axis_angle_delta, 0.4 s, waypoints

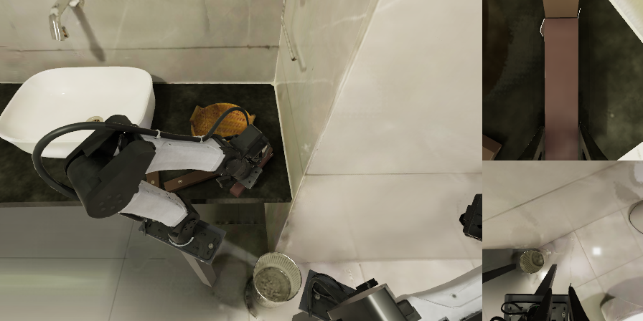R 173 -310 267, 49 0 -87, 0 -100 0, 14. L 234 138 22, 42 -8 -91, -20 -98 0, 32. Camera -146 -15 705, 51 24 -83, 41 -91 0

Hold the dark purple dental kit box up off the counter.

right position: 0.0 0.0 -0.1; rotation: -0.72 0.06 -0.69 0.3; gripper: 1.5
left position: 0.0 0.0 1.3; rotation: -0.73 -0.48 -0.48 0.1; gripper: 1.6
